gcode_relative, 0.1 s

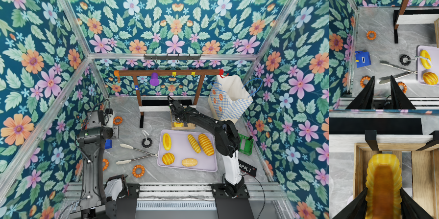R 440 -31 101, 54 1 -84, 3 -100 1, 58. L 239 339 257, 56 0 -83, 0 -100 0, 31. Camera -127 72 901, 63 -1 -78, 0 -100 1

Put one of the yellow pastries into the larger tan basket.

T1 G91 G1 X0.0 Y0.0 Z0.0 A0.0 B0.0 C0.0 S55.0
T2 G91 G1 X0.0 Y0.0 Z0.0 A0.0 B0.0 C0.0 S30.6
